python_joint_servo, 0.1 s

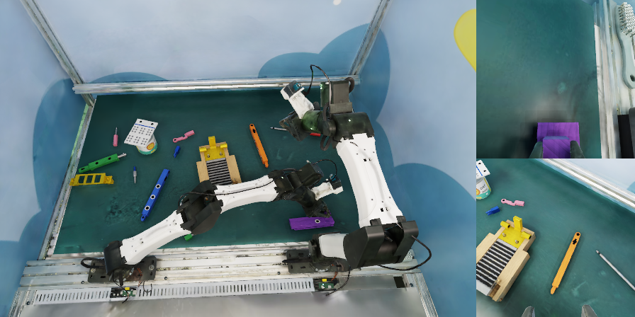R joints 5 72 79 -51 -25 -25, 331 -209 312, 61 47 -63, 63 -78 3, 33. L joints -70 159 141 -28 30 -9, 148 -352 44, -27 -73 -63, -88 -7 46, 18. Camera -196 -40 946, 54 -3 -84, -5 -100 0
right.servo_j([0.083, 1.259, 1.382, -0.894, -0.436, -0.430])
right.gripper.move(0.033)
left.servo_j([-1.223, 2.771, 2.456, -0.496, 0.530, -0.149])
left.gripper.move(0.018)

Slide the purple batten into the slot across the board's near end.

right.servo_j([0.218, 1.422, 1.431, -0.925, -0.540, -0.644])
right.gripper.move(0.032)
left.servo_j([-1.220, 2.668, 2.390, -0.487, 0.528, -0.143])
left.gripper.move(0.003)
